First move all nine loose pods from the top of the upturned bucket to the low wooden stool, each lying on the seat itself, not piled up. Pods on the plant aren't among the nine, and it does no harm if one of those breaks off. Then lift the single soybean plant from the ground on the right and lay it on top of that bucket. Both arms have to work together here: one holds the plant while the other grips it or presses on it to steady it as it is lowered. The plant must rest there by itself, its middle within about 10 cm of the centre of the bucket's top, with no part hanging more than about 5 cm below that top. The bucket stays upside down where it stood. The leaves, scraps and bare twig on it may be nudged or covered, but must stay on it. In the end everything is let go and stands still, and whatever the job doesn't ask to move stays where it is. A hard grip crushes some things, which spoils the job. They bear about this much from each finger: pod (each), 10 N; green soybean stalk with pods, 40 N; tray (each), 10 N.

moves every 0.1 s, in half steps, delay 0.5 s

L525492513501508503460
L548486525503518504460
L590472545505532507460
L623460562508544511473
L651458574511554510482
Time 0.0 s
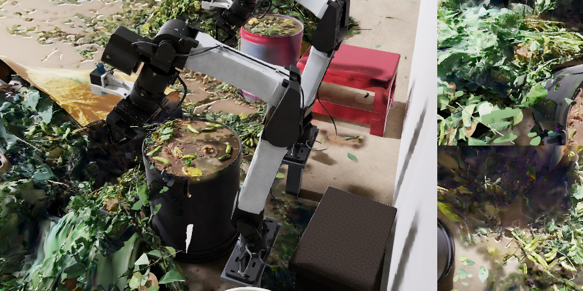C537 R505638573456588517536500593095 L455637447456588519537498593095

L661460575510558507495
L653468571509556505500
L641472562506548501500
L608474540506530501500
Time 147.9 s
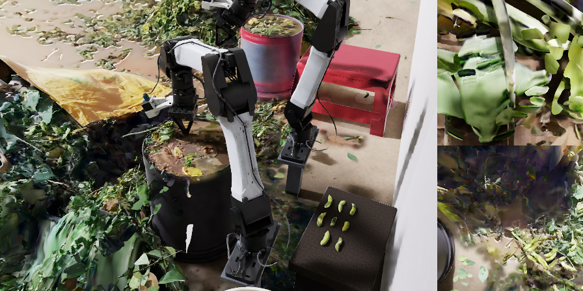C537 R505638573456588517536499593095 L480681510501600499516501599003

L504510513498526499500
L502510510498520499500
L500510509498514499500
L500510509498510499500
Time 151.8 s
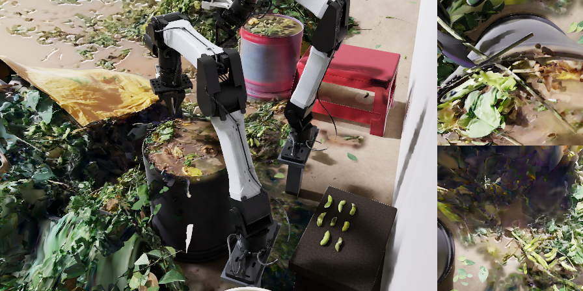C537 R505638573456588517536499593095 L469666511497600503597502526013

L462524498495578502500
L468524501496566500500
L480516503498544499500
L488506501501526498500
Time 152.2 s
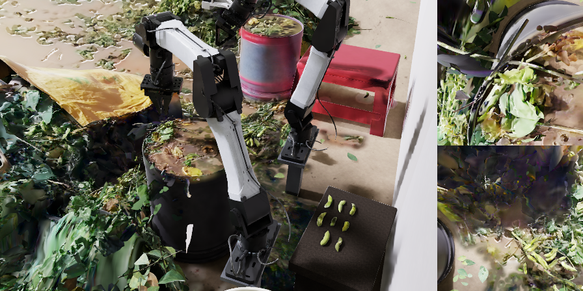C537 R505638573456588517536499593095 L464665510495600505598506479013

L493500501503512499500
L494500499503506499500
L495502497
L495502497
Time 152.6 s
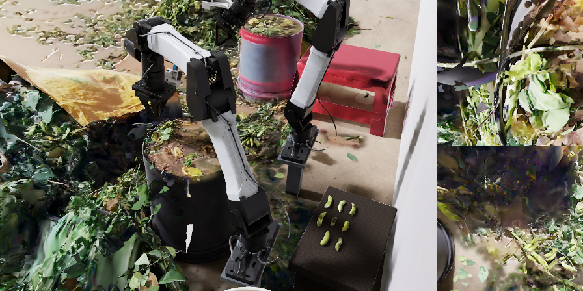C537 R505638573456588517536499593095 L459669510496600502586505450013

L496502498
hold
hold
L503502504
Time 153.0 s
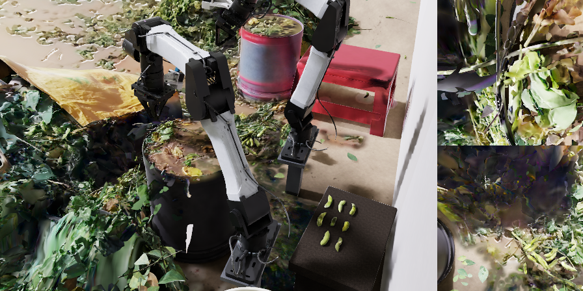C537 R505638573456588517536499593095 L459669510495600502582505442013

L503502504
hold
hold
hold
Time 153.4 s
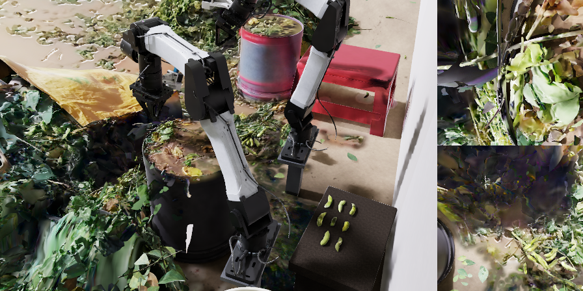C537 R505638573456588517536499593095 L458669509495600502582505442013

hold
hold
hold
hold
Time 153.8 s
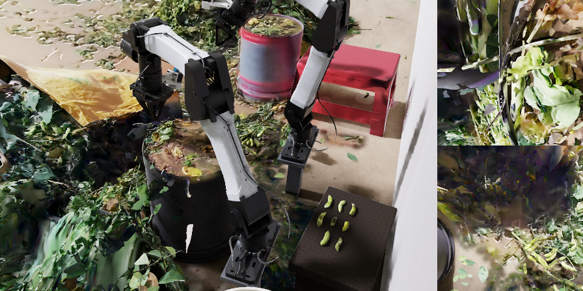C537 R505638573456588517536499593095 L458669510496600504582505442013

hold
L496516503499500497487
L495534506496500495487
L495546506494500495500
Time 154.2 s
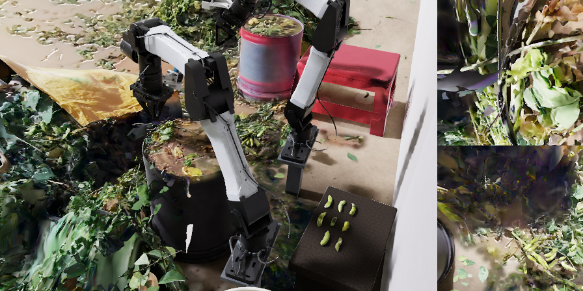C537 R505638573456588517536499593095 L458669510496600503582505442013

L495554504494500495500
L499548502496500495500
L499538502
L499526502500500500500
L500518500
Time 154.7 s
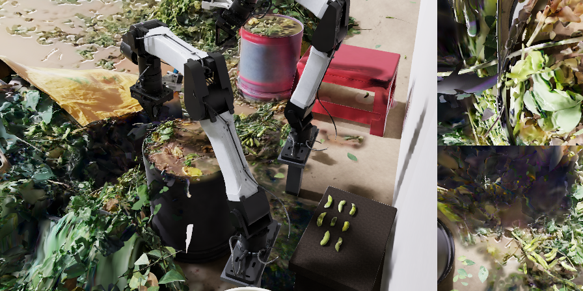C537 R505638573456588517536499593095 L458671510497600503582504443000

L498506504
L498504504
L501504503
L504506500
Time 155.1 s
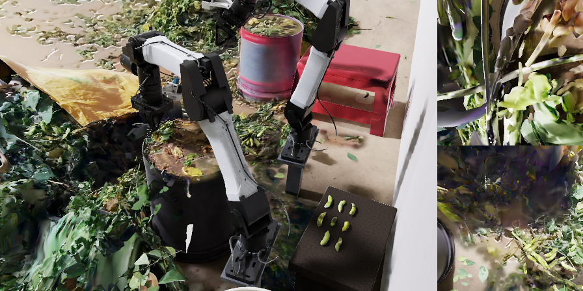C537 R505638573456588517536499593095 L458679509501600499582499442000

L508504497
L513504493
L516506490
L520506488
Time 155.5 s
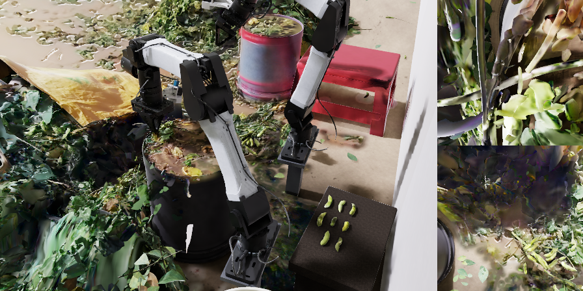C537 R505638573456588517536499593095 L458680509501600499582499443000

L522504484494500495500
L525504482490500493500
L529500479489500492500
L531498475488500489500
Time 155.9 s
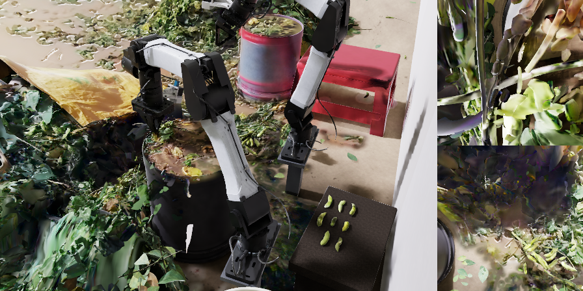C537 R505638573456588517536499593095 L458680509499600501582502443000

L533486472486500488500
L535474468484500487500
L527452478489500492500
L507434499500500500500
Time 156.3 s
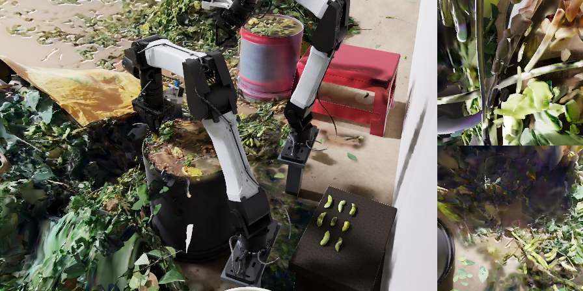C537 R505638573456588517536499593095 L458680509498600503582503443000

L497428510508500506500
L501432507511500510500
L507460499504500505500
L509478496
L508490497500500500500
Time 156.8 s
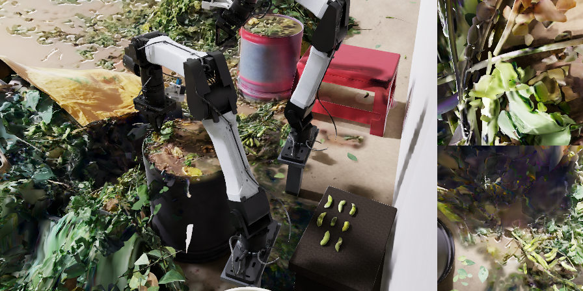C537 R505638573456588517536499593095 L460676507500600500582500443000

L508498497498500499500
L508498497
L508498497
L508498497
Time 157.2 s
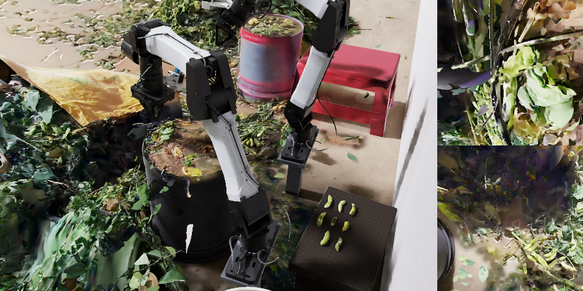C537 R505638573456588517536499593095 L459669509497600504582505443000

L507496499
L507496499
L504494500
L504494497
L504494497
L504494497
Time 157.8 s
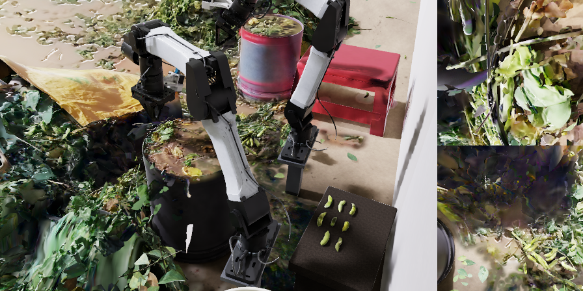C537 R505638573456588517536499593095 L459670508497600503582504443000

L503494499
L503494499
L501494498
L500494500
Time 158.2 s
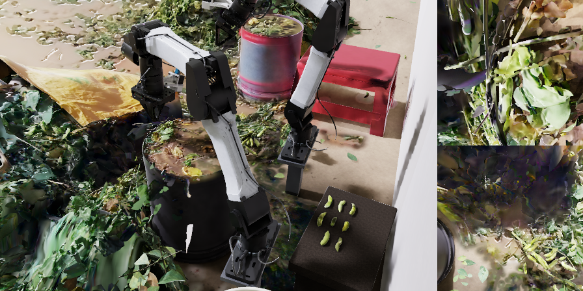C537 R505638573456588517536499593095 L459670508497600503582504443000

L500494500
hold
hold
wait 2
L503504511498504499514
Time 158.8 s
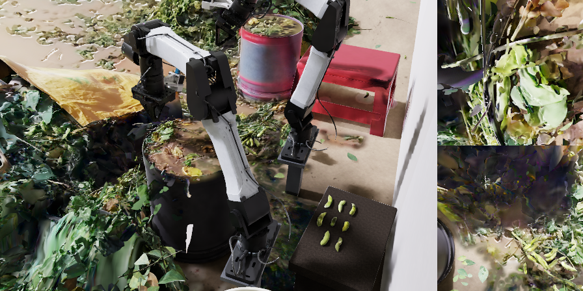C537 R505638573456588517536499593095 L460670508498600503582504443000

L509510518496506498514
L509522530496508498511
L506540537495506497500
L499558529492502494500
L492566520492500494500
L490562511494498495500
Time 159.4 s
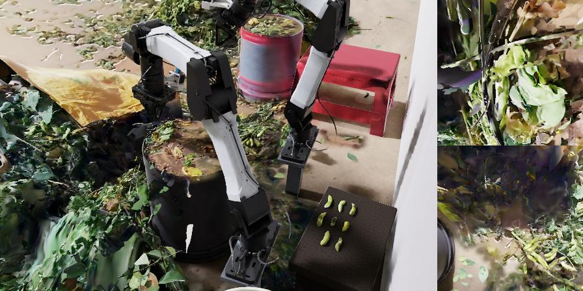C537 R505638573456588517536499593095 L460669508497600503582504443008

L495560502494498495500
L495550502493498496500
L493536505
L491524509
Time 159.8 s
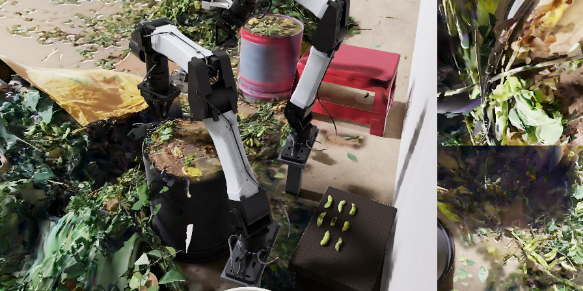C537 R505638573456588517536499593095 L463671512498600502580503439014

L492524507
L492524507
L493524505
L495522502
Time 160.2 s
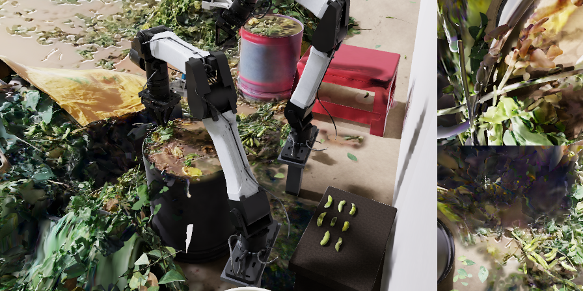C537 R505638573456588517536499593095 L463676511500600499580499440014

L497516501
L499506497
L501502498
hold
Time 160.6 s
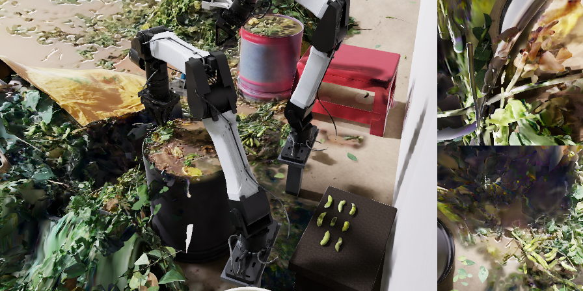C537 R505638573456588517536499593095 L462677512500600500580500440014

hold
hold
hold
L500504500
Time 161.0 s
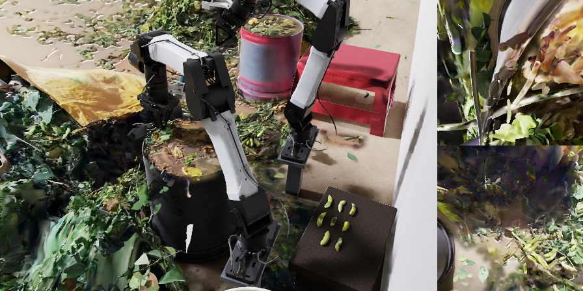C537 R505638573456588517536499593095 L462679513500600499580499440014

L500508500499500497500
L500512500
L500512500497500496500
L500512500
L499512502
L499508502
L499508502
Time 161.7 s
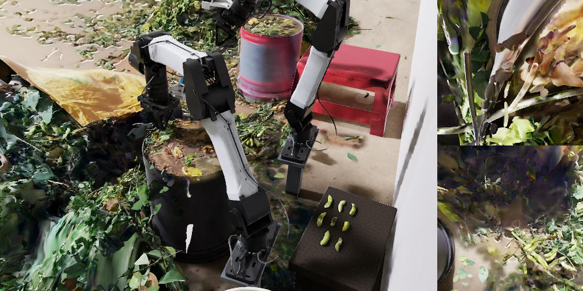C537 R505638573456588517536499593095 L462680512501600498580498440014

L499508502
L499508502
L499508502
L499508502
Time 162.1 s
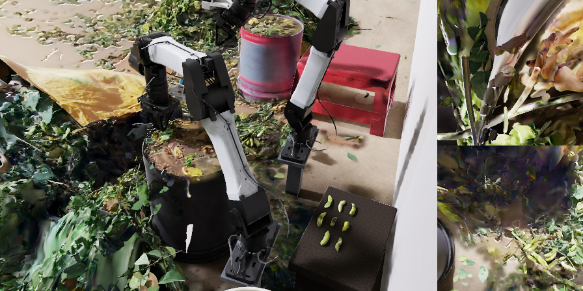C537 R505638573456588517536499593095 L462680512501600497580498440014

L499508502
L499508502
L501508503
L501508503
L501508503
L502508501
L501508503
L502504501499500497495
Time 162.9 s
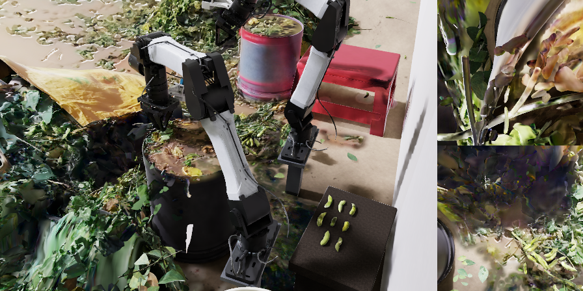C537 R505638573456588517536499593095 L462680512501600497580497440014

L499502502499500497495
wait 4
L502490501504502502500
L503478499507502504500
L502458496507500504500
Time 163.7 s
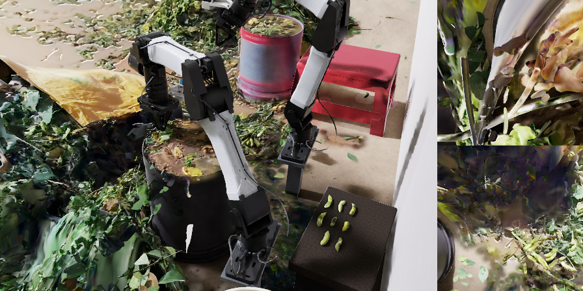C537 R505638573456588517536499593095 L462680512502600496580496440008

L504438493508500506500
L504422493511500508500
L506414489513500509500
L509428487511502508500
L510436485510502507500
L509440487510500507500
L509440487510500507500
L509440487510500507500
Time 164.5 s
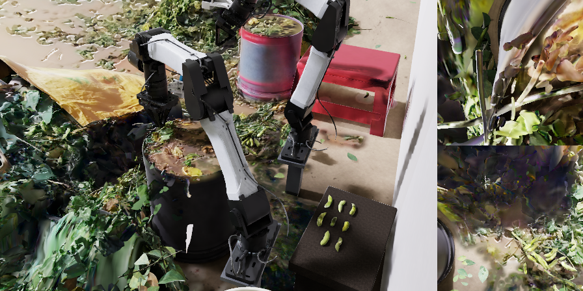C537 R505638573456588517536499593095 L462677513501600498580499440008

L509440487510502507500
L508444489508500506500
L505458491507500504500
L502478496
L501496498
